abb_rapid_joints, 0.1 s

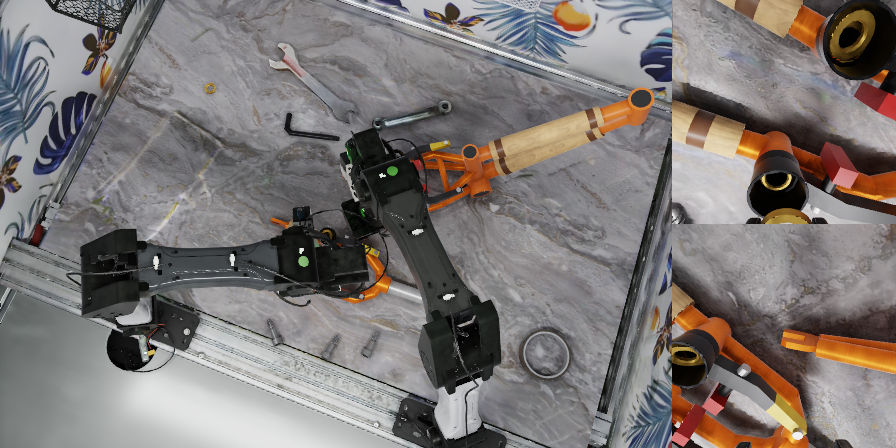R joints 41 116 104 -76 -4 -3, 293 -33 117, -4 8 -100, 69 -72 -8, 40. L joints -62 98 76 -63 -6 -89, 169 27 98, 12 -1 -99, 45 -89 6, 24. Camera 15 -73 1181, 23 8 -97, 35 -94 0
T_ROB_R: MoveAbsJ [41.1,116.3,104.4,-76.1,-4.0,-2.9], vmax, fine, tool0;
T_ROB_R: g_MoveTo 39.6;
T_ROB_L: MoveAbsJ [-61.9,98.4,75.7,-63.2,-5.9,-88.7], vmax, fine, tool0;
T_ROB_L: g_MoveTo 24.2;

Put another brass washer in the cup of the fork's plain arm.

T_ROB_R: g_MoveTo 40.2;
T_ROB_L: MoveAbsJ [-62.2,100.0,76.1,-63.5,-6.2,-89.0], vmax, fine, tool0;
T_ROB_L: g_MoveTo 20.1;
